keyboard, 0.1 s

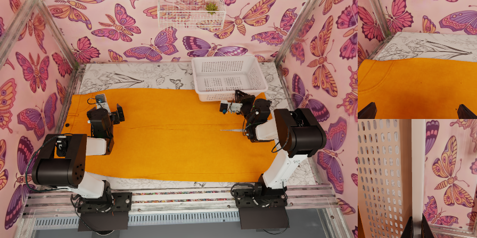R 284 756 575, -23 17 96, -2 -99 17, 11. L -312 775 499, -23 35 91, 97 6 23, 92. Camera 871, 1 87 50, 100 -1 0

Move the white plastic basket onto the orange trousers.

R> a21 s11 x11
